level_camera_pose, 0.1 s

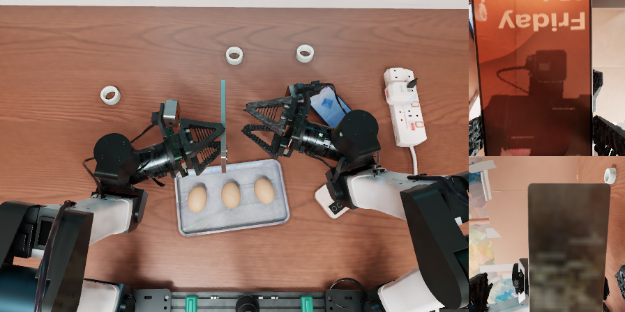R 38 588 270, -95 -1 30, 0 100 1, 95. L -22 602 238, 93 2 36, 1 -100 3, 78. Camera 785, 1 95 32, 100 -1 0
R510647317405499530500600501095 L494650310593502536501400503078

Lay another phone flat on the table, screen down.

R505651320405503531501600494095 L494650310593501536501400502072
